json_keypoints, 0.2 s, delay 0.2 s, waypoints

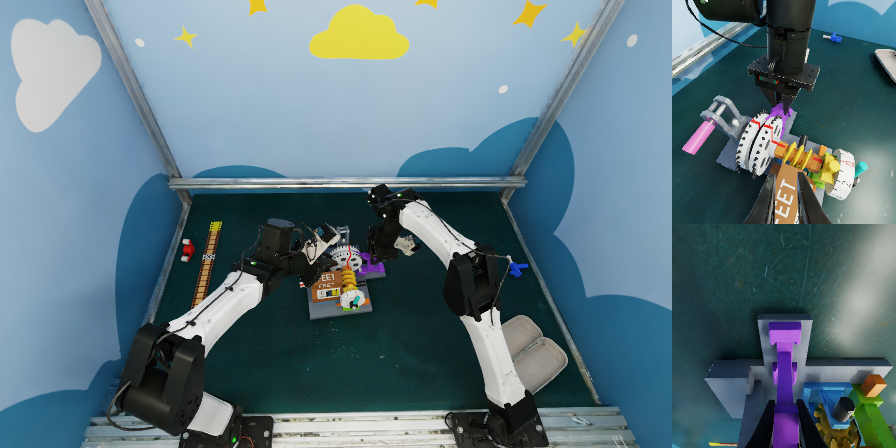R 427 -54 76, -3 24 -97, -99 -13 0, 17. L 349 73 190, 42 -73 -54, -87 -49 -1, 16. Camera -112 78 906, 63 -3 -78, -2 -100 2
{"right": {"points": [430.3, -82.6, 193.1, 445.2, -52.0, 76.5, 408.9, -56.6, 76.4]}, "left": {"points": [298.8, 160.5, 254.2, 334.0, 64.0, 189.6, 364.9, 81.5, 190.1]}}

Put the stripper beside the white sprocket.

{"right": {"points": [430.7, -82.2, 193.1, 450.4, -51.3, 76.5, 403.7, -57.4, 76.5]}, "left": {"points": [299.0, 160.6, 254.8, 333.6, 64.1, 190.0, 364.5, 81.5, 190.2]}}
